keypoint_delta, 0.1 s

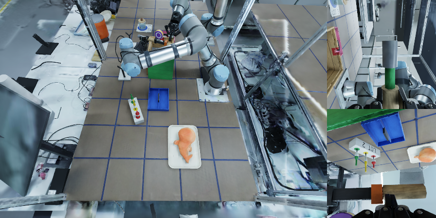R 67 638 922, -29 52 -81, 94 -1 -34, 0. L -99 658 942, 35 2 94, 0 -100 2, 24. Camera 1014, 3 87 48, 100 -3 0

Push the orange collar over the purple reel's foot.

R501503496496500502504500499 L500500500500524499500476500
